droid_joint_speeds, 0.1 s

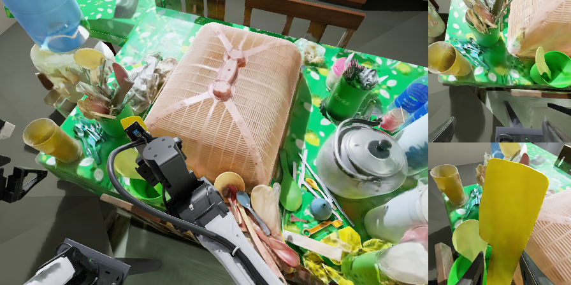R joints 58 121 111 -18 -1 -7, 329 216 262, 46 76 -46, 88 -46 10, 37. L joints 54 66 90 -93 27 49, 178 423 314, 56 -1 -83, 0 -100 1, 92. Camera 153 -18 768, 43 16 -89, 34 -94 0

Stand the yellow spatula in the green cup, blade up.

[0.01, 0.03, -0.03, 0.08, -0.01, 0.00, 0.63, 0.00, 0.00, 0.00, 0.00, 0.00, 0.00, 0.00]
